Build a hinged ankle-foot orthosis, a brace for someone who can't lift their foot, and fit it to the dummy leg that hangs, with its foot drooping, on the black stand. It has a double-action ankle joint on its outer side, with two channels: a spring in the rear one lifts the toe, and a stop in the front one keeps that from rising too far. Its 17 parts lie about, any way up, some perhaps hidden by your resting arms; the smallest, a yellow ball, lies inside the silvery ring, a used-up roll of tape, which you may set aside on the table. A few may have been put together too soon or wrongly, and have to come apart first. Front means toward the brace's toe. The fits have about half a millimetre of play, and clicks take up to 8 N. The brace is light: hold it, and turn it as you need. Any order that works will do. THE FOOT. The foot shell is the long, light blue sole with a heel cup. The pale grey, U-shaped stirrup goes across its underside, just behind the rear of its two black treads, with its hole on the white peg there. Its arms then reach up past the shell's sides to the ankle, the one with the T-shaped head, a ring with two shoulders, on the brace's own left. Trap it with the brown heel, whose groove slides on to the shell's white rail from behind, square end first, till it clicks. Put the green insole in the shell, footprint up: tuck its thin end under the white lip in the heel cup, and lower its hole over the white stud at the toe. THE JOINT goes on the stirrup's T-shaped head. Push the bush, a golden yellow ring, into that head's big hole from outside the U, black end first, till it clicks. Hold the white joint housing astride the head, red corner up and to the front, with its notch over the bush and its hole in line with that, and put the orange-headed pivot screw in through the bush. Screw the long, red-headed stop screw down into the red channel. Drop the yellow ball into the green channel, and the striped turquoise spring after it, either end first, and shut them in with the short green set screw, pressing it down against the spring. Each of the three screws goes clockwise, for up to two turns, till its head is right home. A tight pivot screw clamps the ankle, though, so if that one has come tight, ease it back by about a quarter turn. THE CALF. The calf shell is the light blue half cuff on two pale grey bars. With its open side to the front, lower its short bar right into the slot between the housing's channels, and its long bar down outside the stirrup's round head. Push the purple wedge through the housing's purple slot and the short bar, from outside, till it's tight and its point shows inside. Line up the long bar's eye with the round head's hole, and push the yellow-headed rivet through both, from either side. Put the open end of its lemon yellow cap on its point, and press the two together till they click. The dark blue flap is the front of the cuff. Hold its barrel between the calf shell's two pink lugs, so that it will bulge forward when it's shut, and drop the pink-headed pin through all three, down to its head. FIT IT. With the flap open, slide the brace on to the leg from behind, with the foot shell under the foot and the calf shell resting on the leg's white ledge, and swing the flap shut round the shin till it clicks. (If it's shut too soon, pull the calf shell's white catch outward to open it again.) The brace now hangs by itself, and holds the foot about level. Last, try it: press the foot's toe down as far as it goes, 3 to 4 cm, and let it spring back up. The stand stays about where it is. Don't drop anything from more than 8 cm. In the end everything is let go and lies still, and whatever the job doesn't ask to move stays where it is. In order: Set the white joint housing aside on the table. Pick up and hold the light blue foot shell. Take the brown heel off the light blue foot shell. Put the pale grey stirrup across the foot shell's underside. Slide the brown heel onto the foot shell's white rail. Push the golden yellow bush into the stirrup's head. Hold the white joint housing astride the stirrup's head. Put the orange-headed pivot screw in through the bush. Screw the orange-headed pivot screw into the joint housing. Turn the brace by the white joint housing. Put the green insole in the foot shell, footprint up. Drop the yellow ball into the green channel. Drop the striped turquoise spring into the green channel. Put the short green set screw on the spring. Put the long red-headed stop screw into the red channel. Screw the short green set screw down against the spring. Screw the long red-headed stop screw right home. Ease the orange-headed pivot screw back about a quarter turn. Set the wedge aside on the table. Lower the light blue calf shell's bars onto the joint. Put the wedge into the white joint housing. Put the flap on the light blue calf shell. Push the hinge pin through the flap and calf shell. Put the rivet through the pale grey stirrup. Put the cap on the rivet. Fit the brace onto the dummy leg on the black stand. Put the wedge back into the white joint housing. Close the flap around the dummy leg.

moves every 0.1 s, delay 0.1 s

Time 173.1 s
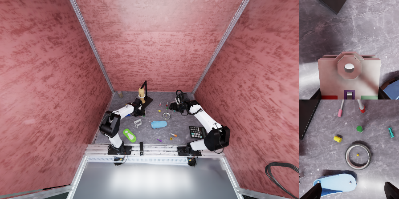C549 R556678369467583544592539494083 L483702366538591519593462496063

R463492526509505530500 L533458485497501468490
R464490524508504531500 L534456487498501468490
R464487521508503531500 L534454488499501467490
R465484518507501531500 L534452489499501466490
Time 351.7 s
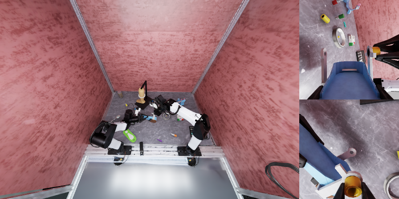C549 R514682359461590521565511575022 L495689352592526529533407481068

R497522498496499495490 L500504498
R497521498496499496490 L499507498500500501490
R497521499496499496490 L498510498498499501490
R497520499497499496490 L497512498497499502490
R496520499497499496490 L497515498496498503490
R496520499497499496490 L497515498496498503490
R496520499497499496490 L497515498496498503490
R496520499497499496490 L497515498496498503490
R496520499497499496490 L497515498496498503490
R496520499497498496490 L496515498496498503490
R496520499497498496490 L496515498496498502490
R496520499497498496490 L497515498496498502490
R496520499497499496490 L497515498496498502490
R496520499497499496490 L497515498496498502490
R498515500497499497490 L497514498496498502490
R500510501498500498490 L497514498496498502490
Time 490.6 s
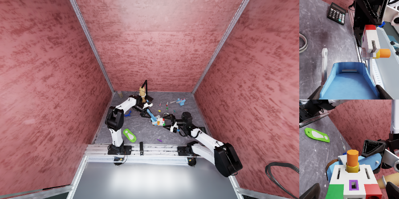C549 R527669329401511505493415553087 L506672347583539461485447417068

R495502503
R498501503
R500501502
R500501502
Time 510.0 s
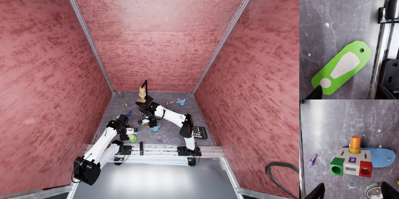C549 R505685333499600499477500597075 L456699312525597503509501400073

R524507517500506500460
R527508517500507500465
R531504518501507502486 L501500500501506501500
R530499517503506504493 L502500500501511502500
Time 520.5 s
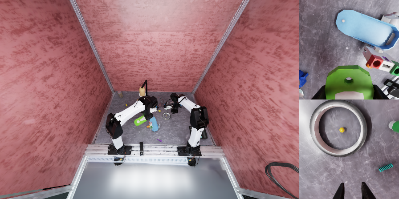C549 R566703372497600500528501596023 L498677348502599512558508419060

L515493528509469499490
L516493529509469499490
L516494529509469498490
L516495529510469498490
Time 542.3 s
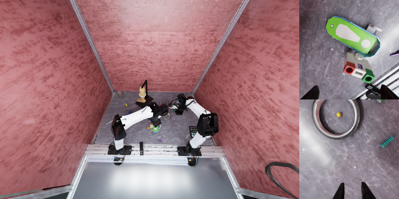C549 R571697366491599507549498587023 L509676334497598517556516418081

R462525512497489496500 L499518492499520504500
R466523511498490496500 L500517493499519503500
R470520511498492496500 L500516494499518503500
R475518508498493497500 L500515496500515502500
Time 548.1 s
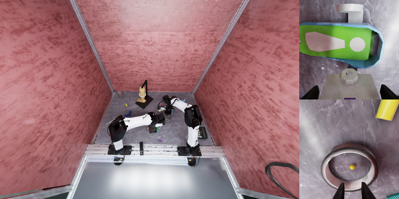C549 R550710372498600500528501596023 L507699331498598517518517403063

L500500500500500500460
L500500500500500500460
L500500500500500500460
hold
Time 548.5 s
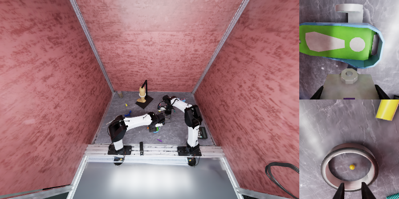C549 R550710372498600500528501596023 L507699331498598517518517403063

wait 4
L499501499497500500490
L498502498493500500490
L498503498489501499490
L499503498487501499490
L499504496485501499490
L499505494484501499490
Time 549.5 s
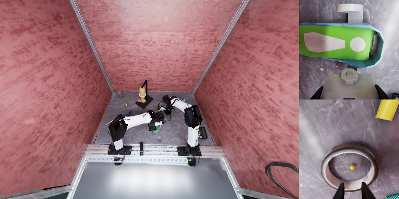C549 R550710372498600500528501596023 L507699332500600510518509402063

L500505492487501500490
L499505491490501500490
L499505491492501500490
L499505491493501501490
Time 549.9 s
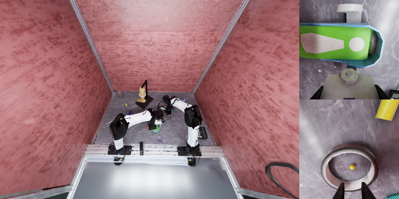C549 R550710372498600500528501596023 L507699332501600504518504402063

L500505491493501501490
L500505491493500501490
L499505492493500501490
L499505491493500501490
L499505491493501501490
L500505491493501501490
L500503494495500500490
L501501496497501499490
L501501496497501499490
L501501496496501499490
L501501496496501499490
L501501496496500499490
L501501496497501499490
L501501496497501499490
L501501496497501499490
L501501496497500499490
L500502496494501499490
L499503496491501499490
L499504496488501500490
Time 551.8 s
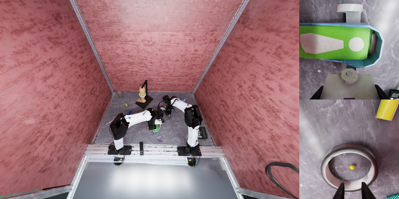C549 R550710372498600500528501596023 L506699332501600502518502402063

L499505496487500500490
L498506496486500500490
L497507495486500500490
L497506495489500501490
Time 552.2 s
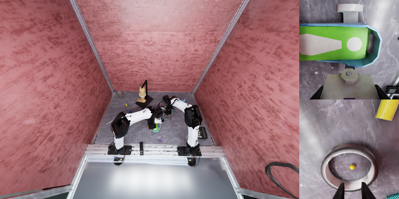C549 R550710372498600500528501596023 L506699333502600492517492402063

L498506495492500502490
L498506495494500502490
L498506495495499502490
L497507495495499502490
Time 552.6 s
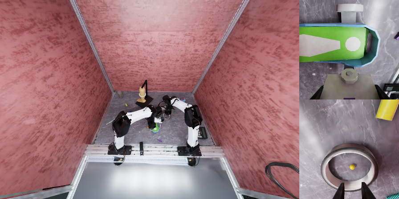C549 R550710372498600500528501596023 L506699333503599489517489402063

L497507495496499502490
L498506495496500502490
L498506495496500502490
L498506495496499502490
L498506495496499502490
L499505494499500502490
L501503494502501502490
L502501494505501502490
L502500495508500502490
L502500496507500501490
L501500497505500501490
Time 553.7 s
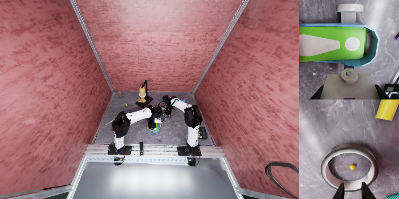C549 R550710372498600500528501596023 L506699332502600493516493402063

L501500498504500501490
L501499498503500501490
L501499498503500501490
L501499498
L501500498
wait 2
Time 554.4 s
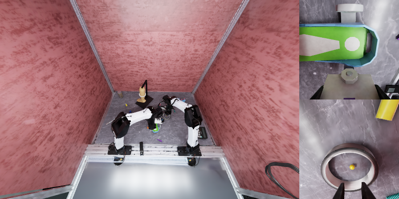C549 R550710372498600500528501596023 L507699332502600494516494401063

hold
hold
hold
hold
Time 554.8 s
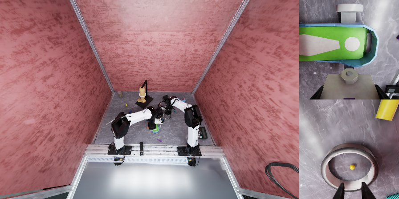C549 R550710372498600500528501596023 L507699332501600495516495401063

hold
L500499501
L499498503499500500490
L499498503499500500514
L499498502499500500513
L500498501499500500511
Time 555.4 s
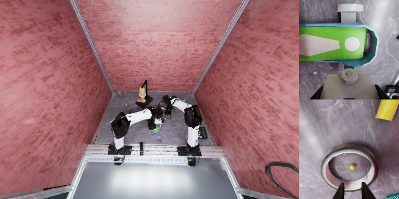C549 R550710372498600500528501596023 L507699332501600495516495401074

L500498501
L500498501
L500498501
L500498501
L500497501
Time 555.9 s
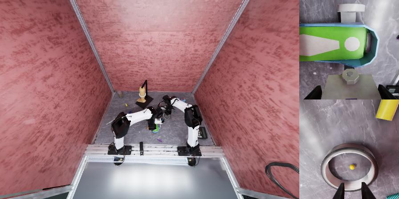C549 R550710372498600500528501596023 L506699332501600494516494401074

L500484502
L500472502
L500463502
L497461500
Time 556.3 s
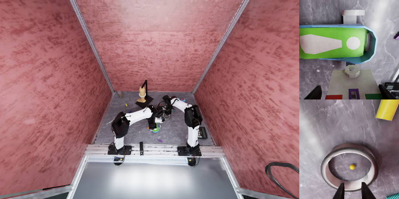C549 R550710372498600500528501596023 L508693333503600495516495401074

L494473498
L493486497
L492496495
L495498496
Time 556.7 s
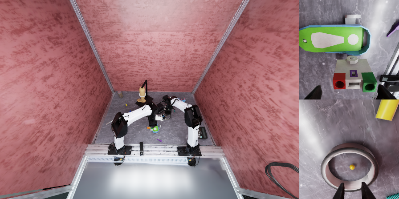C549 R550710372498600500528501596023 L507686333502600494516494401074

L497498498
L498498499
hold
hold
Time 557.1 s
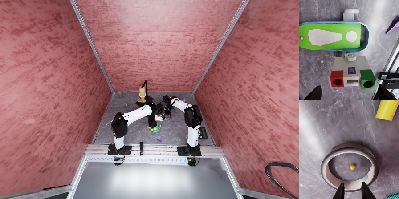C549 R550710372498600500528501596023 L507686333501600494516493402074

hold
L488496508502495497500
L476494517502490495500
L475494517502490495500
L473491518504489494500
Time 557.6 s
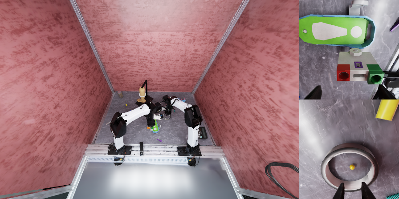C549 R550710372498600500528501596023 L500686337503600494525493403074

L474492517504489493500
L470494518504487493500
L466493521504485492500
L466494519505485492500
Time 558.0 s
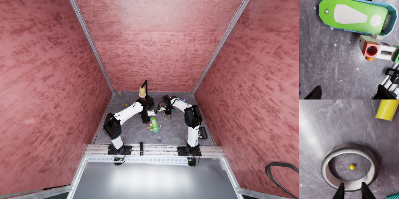C549 R550710372498600500528501596023 L489683343508600497539494408074

L468495516505487492500
L467495514506487492500
L466495513506486492500
L469496512506487493500
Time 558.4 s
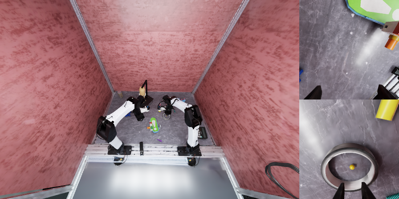C549 R550710372498600500528501596023 L476681348514599502554494416074

L468496510507486493500
L467497508508486494500
L469498507507487494500
L470498506508487494500
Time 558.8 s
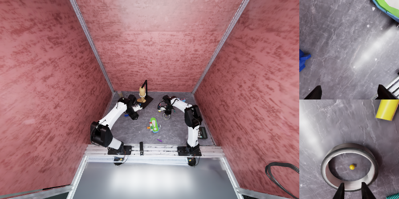C549 R550710372498600500528501596023 L463680350517598510568496427074

L473499505508488495500
L474501503508489495500
L482499505507492496500
L486499505507494496500
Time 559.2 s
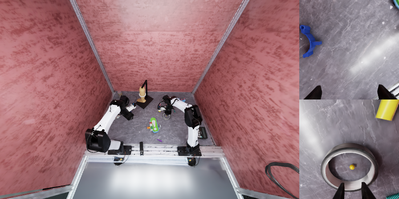C549 R550710372498600500528501596023 L453680350518597517578496437074

L490500505506495497500
L490501504506495497500
L492500504506496498500
L493500505506497498500
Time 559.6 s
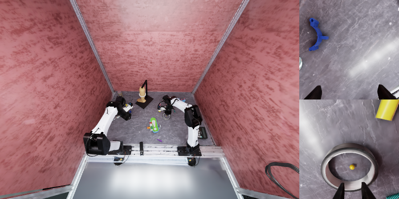C549 R550710372498600500528501596023 L448680349518596520582497442074

L494501505505497498500
L494501505505497498500
L494501505505497498500
L496500505505498498500
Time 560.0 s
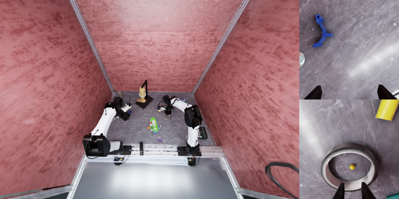C549 R550710372498600500528501596023 L445680349518596522584497446074

L499500505505499498500
L501500506504500498500
L502501506504500499500
L502501506504500499500
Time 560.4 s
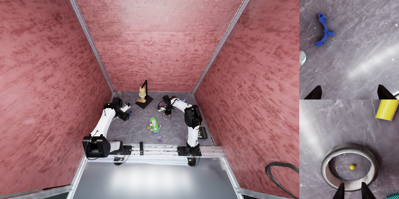C549 R550710372498600500528501596023 L445680349518595524585497447074

L502501506504500499500
L502500505503500499500
L501499504
L501499502
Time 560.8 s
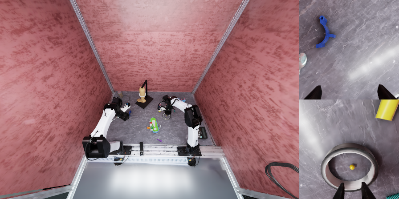C549 R550710372498600500528501596023 L445680350519595526585498447074

hold
hold
hold
hold
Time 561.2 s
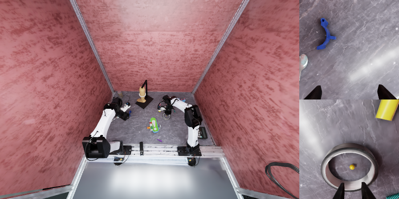C549 R550710372498600500528500596023 L445680351519594527585498447074

hold
R500508501
R500515501
R500521501
R500524499
R500520499
R501520498
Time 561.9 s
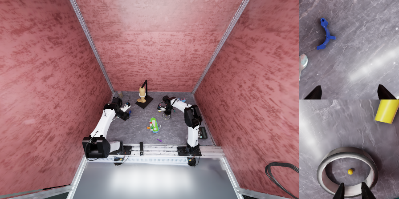C549 R550713373497600502528499596023 L445680351519594527585498447074

R501520497
R501521496
R501519497
R501519497
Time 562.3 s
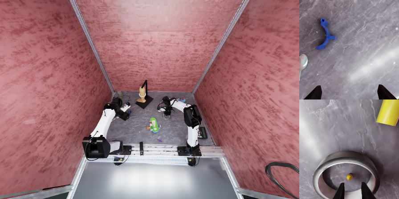C549 R550715373497600502528498596023 L445680351519594527585498447074

R501519496
R502519496497500499500
R502517495497500499500
R502515496497500499500
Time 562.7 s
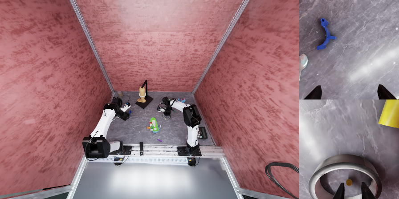C549 R550717373497600503528498596023 L445680351519594527585498447074

R502513495497500499500
R502512495497500499500
R502512495497500499500
R502512495497500499500
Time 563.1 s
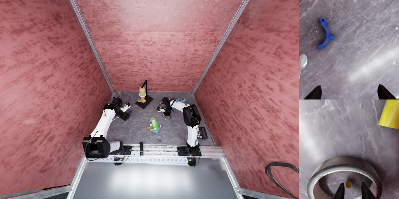C549 R550718373497600503528498596023 L445680351519594527585498447074

R502511495497500499500
R501507497
R500502499
hold
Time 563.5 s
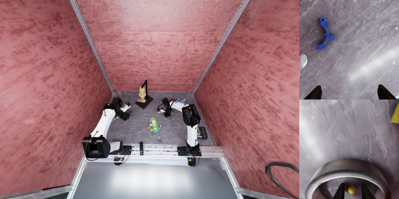C549 R550720372498600501528500596023 L445680350519594527585498447074

R500501500499500500478
R500501500499500500478
R500501500500500500493
R500501501500500500494
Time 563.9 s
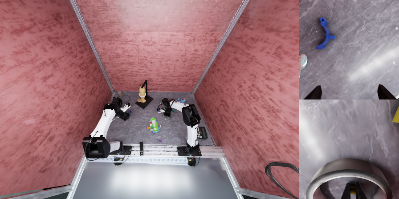C549 R550720372497600500528501596008 L445680350519594527585498447074

R500501501500500500494
R500501501500500500494
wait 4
R498488498
R496475496
R488468487
R479463479501501500494
R473460472
R472457471502502501494
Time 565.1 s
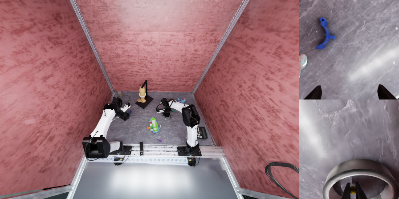C549 R545716367499600497526503596008 L445680350519594527585498447074

R474457471502504502494
R475458471502505502494
R482464479502504502494
R481463479503504502494
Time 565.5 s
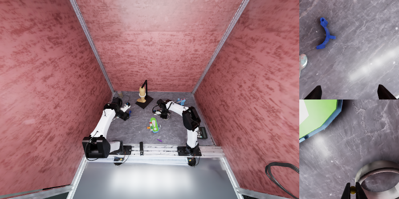C549 R537710358500600497527503596008 L445680350519594527585498447074

R479462477503504502494
R475459472503504503494
R480463478503503503494
R481463478503504503494
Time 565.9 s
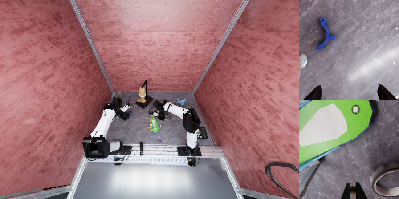C549 R529704350500600497527503596008 L445680350519594527585498447074

R481463476502505503494
R477460472502505503494
R481464477502503503494
R482462476502503503494
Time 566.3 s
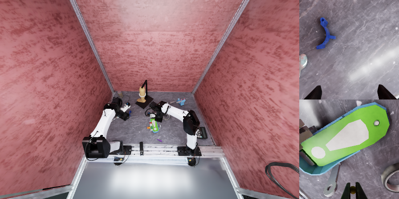C549 R522699344500600497529503596008 L445680350519594527585498447074

R483462475502504503494
R479459471502505503494
R483466475501503503494
R485468476501504502494
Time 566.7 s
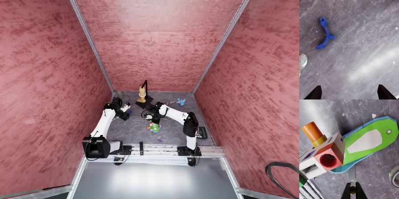C549 R514692337499600497530503595008 L445680350519594527585498447074

R488471478500504501494
R487472478500504501494
R487477478500503501494
R492483481499503500494
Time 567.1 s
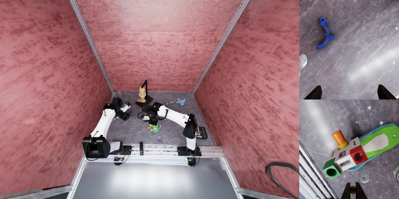C549 R509685331498600498532503595008 L445680350519594527585498447074

R496492487
R498497492
R499500494
R499502495
